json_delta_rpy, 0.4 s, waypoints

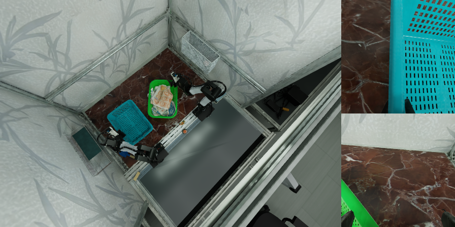R 388 -278 131, 95 -6 -32, -3 -100 9, 92. L 335 399 117, 69 -23 -69, -5 -96 26, 12. Camera -67 167 1302, 17 -16 -97, -68 -73 0

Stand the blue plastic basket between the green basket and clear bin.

{"right": {"position": {"x": 0.1, "y": 0.0, "z": 0.2}, "rotation": {"roll": 0.0, "pitch": -0.1, "yaw": 0.0}}, "left": {"position": {"x": -23.6, "y": 10.1, "z": -21.0}, "rotation": {"roll": 0.9, "pitch": 0.2, "yaw": 4.8}, "grip": 0.00}}
